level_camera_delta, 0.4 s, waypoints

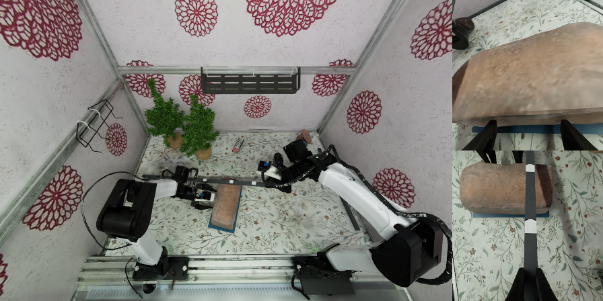R 171 612 324, -53 84 12, 23 0 97, 14. L -62 739 315, 86 51 -1, -20 31 -93, 70. Camera 795, 0 77 63, 100 0 0

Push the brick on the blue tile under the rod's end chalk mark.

R501501500499500499486 L530502482498503499499
